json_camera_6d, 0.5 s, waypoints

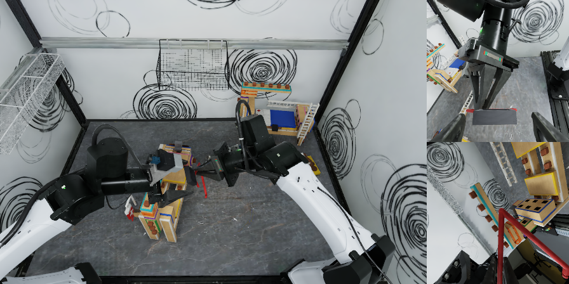R -35 76 667, -87 25 43, 38 89 25, 5. L -71 84 607, 89 0 45, 22 88 -43, 74. Camera 897, 1 -64 -77
{"right": {"position": [-0.035, 0.076, 0.667], "rotation": [0.325, -0.380, 0.866, 0.380, 0.891, 0.248], "gripper": 0.005}, "left": {"position": [-0.071, 0.084, 0.607], "rotation": [0.395, -0.480, -0.783, 0.217, 0.877, -0.428], "gripper": 0.074}}

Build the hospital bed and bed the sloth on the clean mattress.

{"right": {"position": [-0.035, 0.076, 0.668], "rotation": [0.325, -0.380, 0.866, 0.380, 0.891, 0.248], "gripper": 0.000}, "left": {"position": [-0.069, 0.086, 0.615], "rotation": [0.413, -0.499, -0.762, 0.231, 0.867, -0.442], "gripper": 0.074}}
